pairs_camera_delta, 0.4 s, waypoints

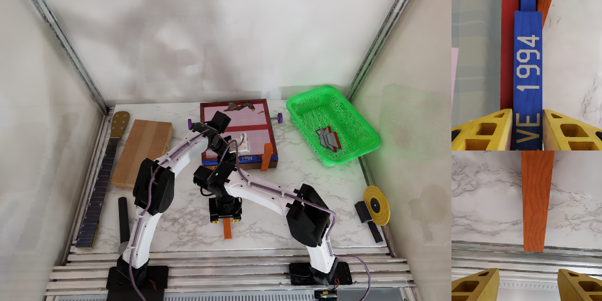R -1 237 890, 0 72 69, 100 -6 6, 44. L 43 31 1034, 56 40 72, 6 86 -52, 20. Camera 986, -1 -52 -85

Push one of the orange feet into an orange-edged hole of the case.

R: position x=+0 y=+21 z=+37 rotation rx=+0.1 ry=-0.1 rz=+0.1 grip=+1 | L: rotation rx=-0.1 ry=+0.1 rz=-0.1 grip=-11
